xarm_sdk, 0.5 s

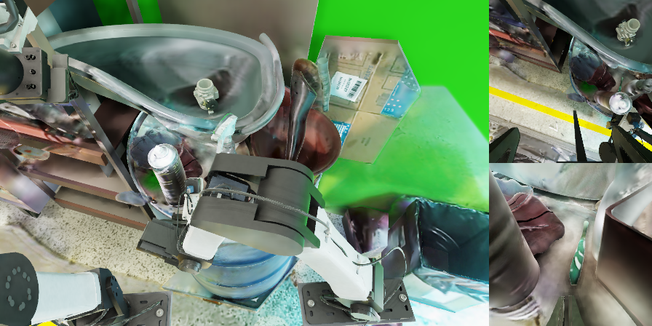R 246 75 19, 87 -6 -50, -5 -100 3, 6. L 278 280 372, 50 1 -86, 0 -100 -1, 92. Camera -99 -15 715, 55 -3 -83, -6 -100 -1
right.set_servo_cartesian([246.2, 75.5, 19.1, 176.2, -60.1, 0.3])
right.set_gripper_position(55)
left.set_servo_cartesian([277.6, 279.5, 372.1, -179.2, -30.2, -0.3])
left.set_gripper_position(850)

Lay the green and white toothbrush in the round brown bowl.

right.set_servo_cartesian([260.9, 69.0, 27.7, 167.0, -62.7, -1.9])
right.set_gripper_position(218)
left.set_servo_cartesian([277.7, 279.4, 372.3, -179.2, -30.3, -0.3])
